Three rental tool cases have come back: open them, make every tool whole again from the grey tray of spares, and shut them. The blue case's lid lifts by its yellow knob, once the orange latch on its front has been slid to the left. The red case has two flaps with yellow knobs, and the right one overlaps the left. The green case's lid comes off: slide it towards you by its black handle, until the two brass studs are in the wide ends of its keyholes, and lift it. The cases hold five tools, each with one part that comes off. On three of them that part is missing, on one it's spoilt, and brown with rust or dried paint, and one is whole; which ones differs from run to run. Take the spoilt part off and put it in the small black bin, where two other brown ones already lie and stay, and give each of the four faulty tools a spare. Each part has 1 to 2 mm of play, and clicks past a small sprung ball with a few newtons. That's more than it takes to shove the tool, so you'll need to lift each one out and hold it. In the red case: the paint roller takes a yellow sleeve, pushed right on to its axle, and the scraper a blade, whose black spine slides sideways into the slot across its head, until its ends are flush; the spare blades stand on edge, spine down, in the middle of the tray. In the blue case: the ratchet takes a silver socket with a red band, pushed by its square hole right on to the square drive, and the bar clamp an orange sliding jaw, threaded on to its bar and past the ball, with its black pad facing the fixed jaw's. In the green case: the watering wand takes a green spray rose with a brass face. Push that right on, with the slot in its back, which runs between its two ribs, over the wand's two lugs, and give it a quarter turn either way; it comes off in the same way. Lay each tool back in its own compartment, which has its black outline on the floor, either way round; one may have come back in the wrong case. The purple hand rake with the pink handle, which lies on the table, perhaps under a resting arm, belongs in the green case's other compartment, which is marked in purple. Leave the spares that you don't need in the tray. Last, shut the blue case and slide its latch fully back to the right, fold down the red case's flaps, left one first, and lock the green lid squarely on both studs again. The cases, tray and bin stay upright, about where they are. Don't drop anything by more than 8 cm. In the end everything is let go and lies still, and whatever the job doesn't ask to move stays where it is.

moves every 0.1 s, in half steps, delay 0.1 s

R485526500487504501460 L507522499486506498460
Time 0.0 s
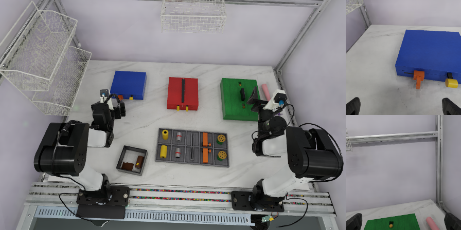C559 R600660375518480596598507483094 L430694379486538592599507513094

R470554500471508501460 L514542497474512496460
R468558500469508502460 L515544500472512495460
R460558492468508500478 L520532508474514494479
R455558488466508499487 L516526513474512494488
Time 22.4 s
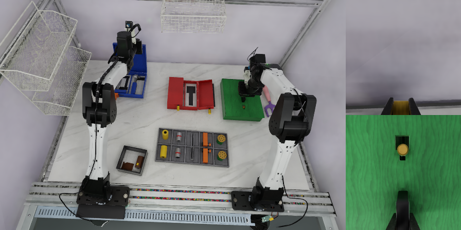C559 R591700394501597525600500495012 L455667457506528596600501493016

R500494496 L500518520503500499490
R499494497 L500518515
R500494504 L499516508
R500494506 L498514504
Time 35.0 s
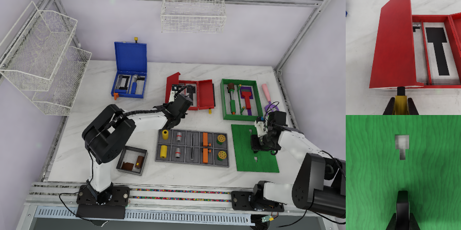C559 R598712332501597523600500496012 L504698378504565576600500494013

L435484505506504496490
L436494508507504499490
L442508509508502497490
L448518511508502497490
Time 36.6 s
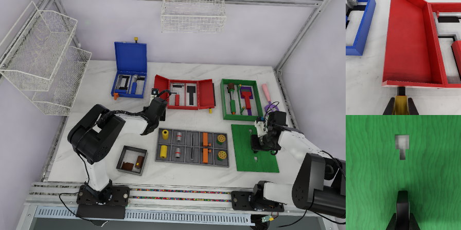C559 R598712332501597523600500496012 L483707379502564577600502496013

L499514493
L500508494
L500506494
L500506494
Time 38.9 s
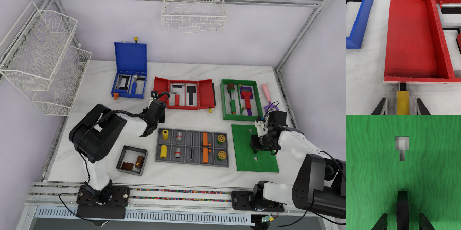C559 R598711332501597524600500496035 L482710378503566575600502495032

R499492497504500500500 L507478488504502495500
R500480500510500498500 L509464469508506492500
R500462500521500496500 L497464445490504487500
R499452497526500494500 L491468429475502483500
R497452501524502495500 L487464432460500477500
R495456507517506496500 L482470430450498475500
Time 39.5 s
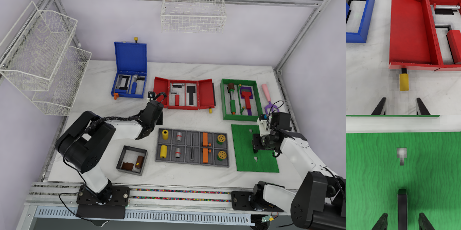C559 R598704333504593537600497496035 L481704371508568573600496493032

R486468529498508499500 L480466440448496474500
R477470549486508503500 L482456449451496473500
R478468562484510502500 L489458454458496476500
R482472564484510502500 L490460457460496477500
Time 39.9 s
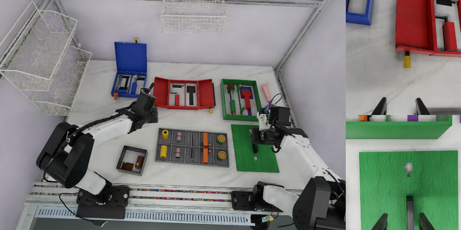C559 R595698340503592539600498496035 L478697365516580557598482498032

R482476560484508502500 L492460458462496478500
R480476563482506501500 L490452461462496476500
R487486542485506500500 L496462468473496482500
R485492541485504500500 L500458468474496480500
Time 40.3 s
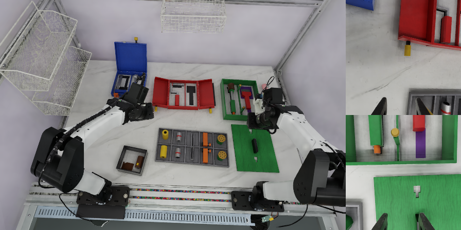C559 R591693352501594534600501494035 L475691361523587544596472504032

R483498545483504499500 L501458466472496480500
R477498566483504499500 L500446470469494476500
R476502574483504499500 L503442473469492476500
R475508572481504499500 L507446468467494475500
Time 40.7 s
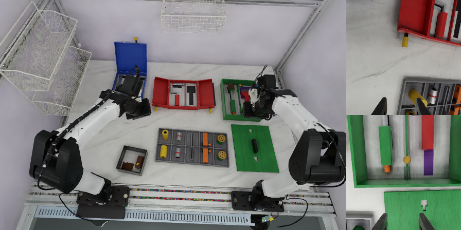C559 R587691363500596529600502493035 L475684358530589534593465511032

R476514568480504500500 L509454463462494476500
R479518567483502499500 L509464463462496478500
R481518566487500499500 L511470463462496478500
R481518568492500499500 L513474464462496478500
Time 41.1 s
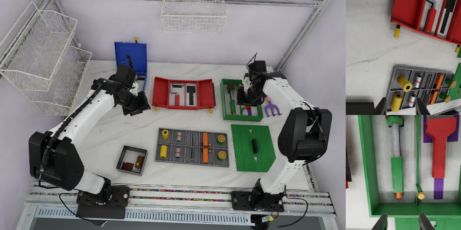C559 R583691378499597525600503493035 L475675356539589524588457519032

R483516551492500499500 L511480468468496483500
R486516533492500499500 L516470468464494478500
R492516518492500499500 L521460465459494474500
R495516507493500497500 L525452465454492470500
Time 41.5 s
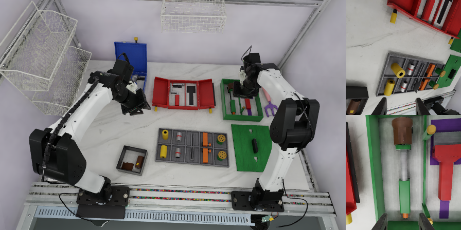C559 R581692388498597525600503493035 L477671353546588512584452527032

R497516501493500497500 L528454464452492469500
R497516497493500497500 L524466462459494474500
R497516497493498497500 L523472464462496478500
R497516497493500497500 L520474467465496479500
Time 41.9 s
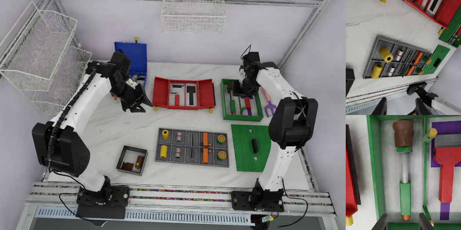C559 R581692388498597525600504493035 L479665351556583501577448537032

R497516497493498497500 L520474474469496481500
R499514497494500498500 L518476477473496482500
R502508496 L516480478474496485500
L517480485478496486500
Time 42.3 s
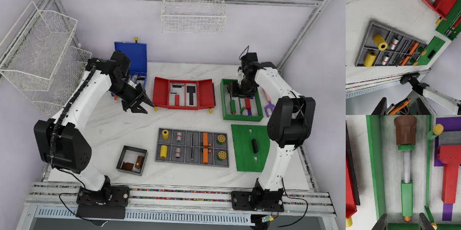C559 R580694388498598522600503493035 L482661347563578492572446544032

L516480492478496486500
L517478496479496487500
L512484496483498489500
L507490494486498492500
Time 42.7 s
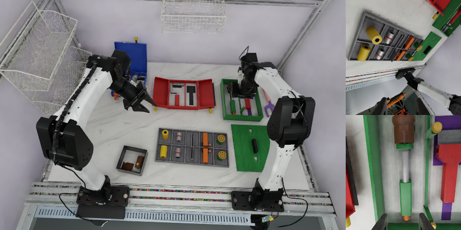C559 R580694388499598521600502493035 L484659347566574489569446547032

L503492493488498493500
L505494493489498495500
L505494493489498495500
L504494495491498496500
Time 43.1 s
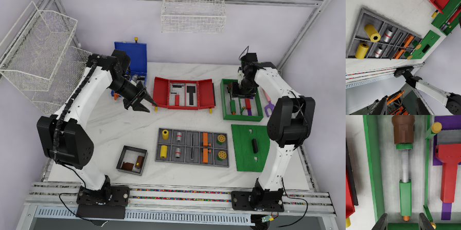C559 R580694388499598521600502493035 L484658347567573487568446549032

L504496495493498497500
L502498496494498498500
hold
hold
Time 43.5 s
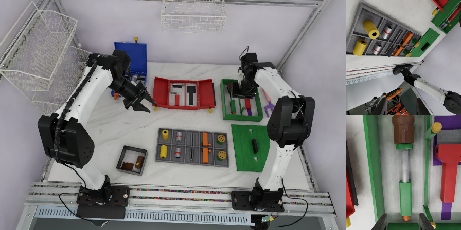C559 R580694388499598521600502493035 L485658347568571485567446551032

hold
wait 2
R501514503496498500500
R503530503492496499500
R504552502487496499500
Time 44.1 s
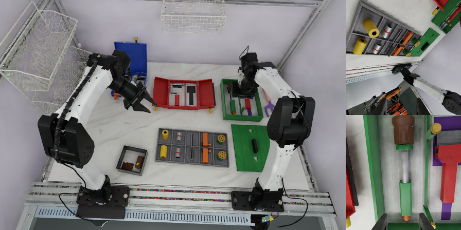C559 R580694389499598522600502493035 L485658347569571485567446552032

R506568496483496499500
R507564494484498498500
R506552496487498499500
R503538497492498499500
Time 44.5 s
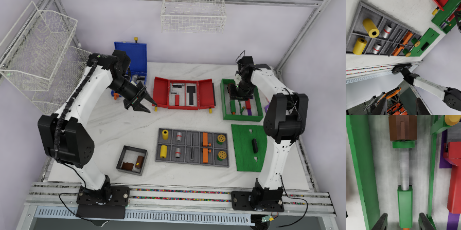C559 R580702389500599515600501493035 L485658347569571485567446552032

R504532500494498500500
R504530500494498500500
R504532500494498500500
R504526500494498500500
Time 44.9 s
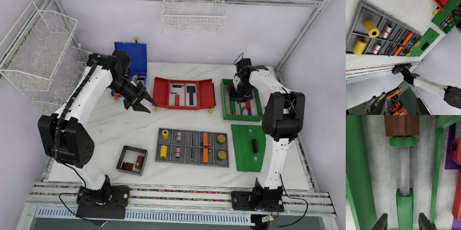C559 R581706388500599512600501493035 L485658347569571485567446552032

R504524500
R504524500
R505526498494498500500
R505524498494498500500
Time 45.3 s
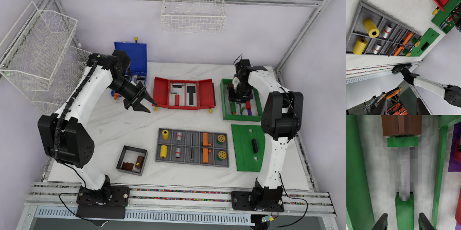C559 R581708389500599511600501493035 L485658347569571485567446552032

R505522498494498500500
R504516495
R504512495
R505512493496498500464
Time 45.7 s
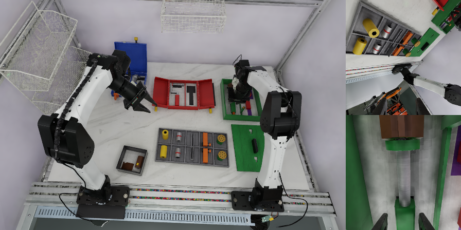C559 R581709389500599510600501493035 L485658347569571485567446552032

R505512493496498500464
R503512493496498500479
R501512492496498500479
R501512492496498500479
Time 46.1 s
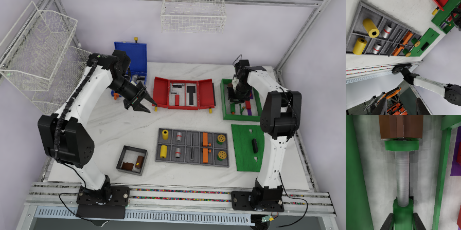C559 R581709389500599511600501493021 L485658347569571485567446552032

R500512494
R500510494
R500510494
R501510492
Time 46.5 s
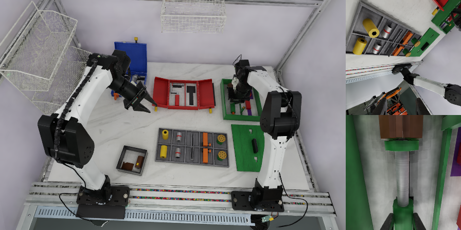C559 R581709389500599510600500494021 L485658347569571485567446552032

R502510494
R502510494
R502510494
R502510494
R502510494
R502510494
R500510494
R500510494
R500510494
R500510494498500499514
R500510494498500499512
R500510494496500500511
R500490504
R500488504
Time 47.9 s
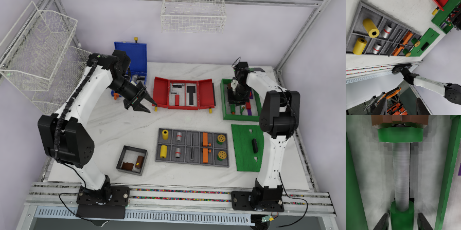C559 R581712388500600507600500495032 L485658347569571485567446552032

R501488507
R501494507
R501500507
R501502507
R500502504
R500502504
R500502504
R500502504
R500502504500502500467
R500502504500502500467
R498502504500500500479
R498502504500500500479
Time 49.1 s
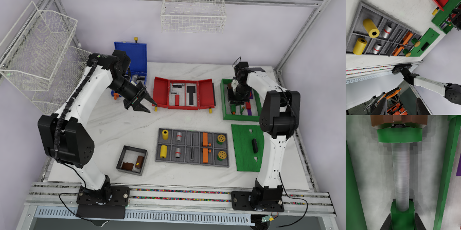C559 R581712388500600507600500495021 L485658347569571485567446552032

R498502504500500500479
hold
hold
hold
hold
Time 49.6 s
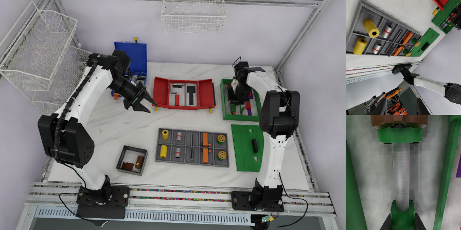C559 R581712388500600507600500495021 L485658347569571485567446552032

R498484499504500500490 L515482511492490494530
R500466500508500501490 L529466523483478489530
R500432500515500500490 L541446543481468483516
R500398500523500501490 L549432553478462480500
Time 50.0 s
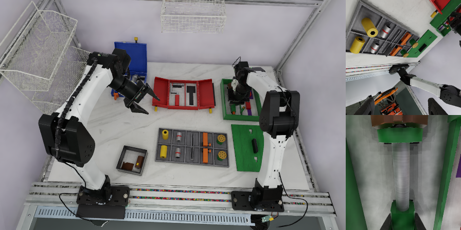C559 R581712388500600507600500495021 L485657348569571486565448556061

R497370501530500501490 L551434554485466479500
R499344508538500503490 L552442547491472481500
R499360513534500501490 L540462529493482486500
R499384508528500501490 L530470521496488488500
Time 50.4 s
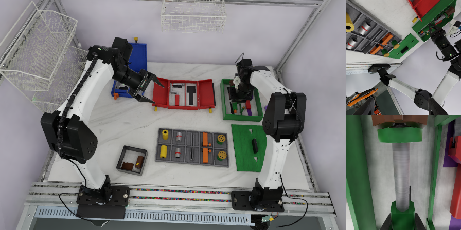C559 R581703388500599514600501495021 L491649357576565495549448571061

R491404507529494499490 L534488507498496490500
R484404508534486497490 L543500496497502492500
R467396506544476494490 L540502493499504493500
R447386508553464492490 L527502492498504495500
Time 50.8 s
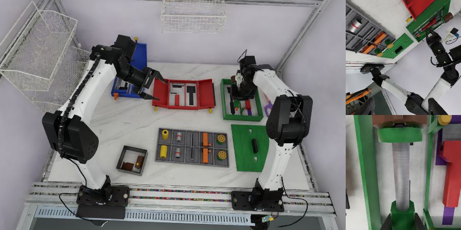C559 R581698387500598520600501497021 L495648358577564497545449573061

R431388499558454490490 L514498497
R424394495559450488490 L510496498
R426400491557452489490 L509496499
R429400494557454489490 L509496499
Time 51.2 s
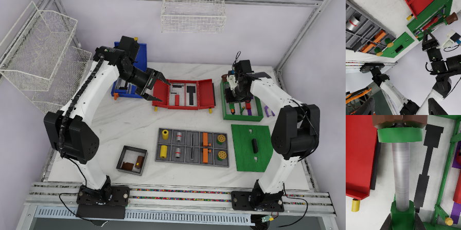C559 R572693382498595532599497515021 L497648358577563496545449573061

R429400494556454491490 L508496497
R430402492556456491490 L506498496
R430400491555456493490 L506500496
R428400490557456493490 L503500497
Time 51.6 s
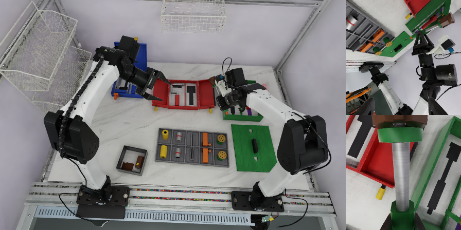C559 R559689376492589546591488540021 L497648358578562496545448573061

R427400487556456495490
R426400486556456495490
R426400486556456495490
R426400486557456498490
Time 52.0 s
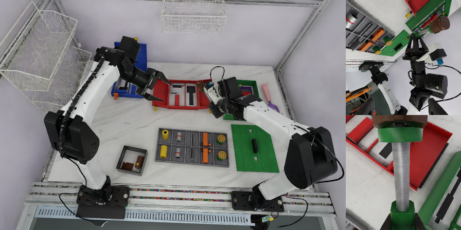C559 R548686369484582555579477557021 L498648358579562496545448573061

R425400482556456500490
R425398482556456500490
R446402495549468503490
R450404496546472504490
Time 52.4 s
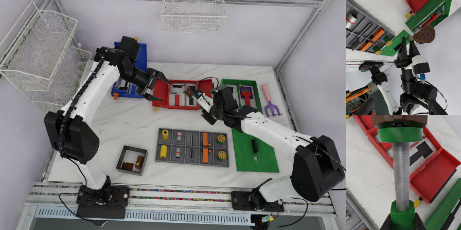C559 R537684364474575561562465570022 L498648358579562496545448573061

R454406496543474505490
R453410489543474505490
R462412493537480509490
R469414496535484510490
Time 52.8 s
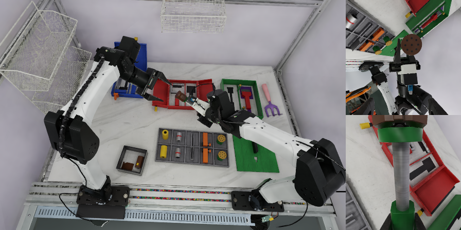C559 R531682361468570563551457574022 L498648358579562496545448573061

R473418497530488512490
R473420493528488512490
R473422491527488513490
R477424493527490513490
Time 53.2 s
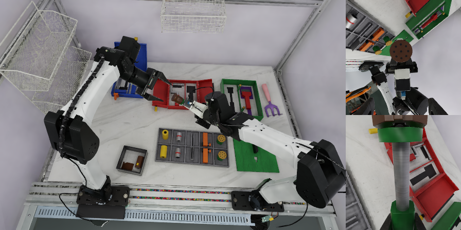C559 R528681359465568564546453576022 L498648358579562496545448573061

R478424491525490513490
R475424492524490514490
R478422495524492514490
R485424500524494514490
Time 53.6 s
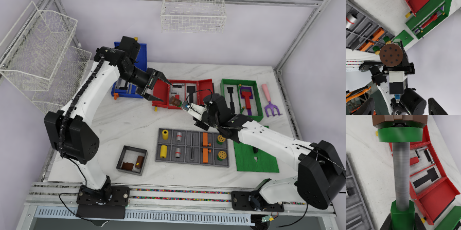C559 R526681357463568563542452577022 L498648358579562496545448573061

R488424502524496514490
R490424502524498516490
R490422502524498516490
R490422504524498516490
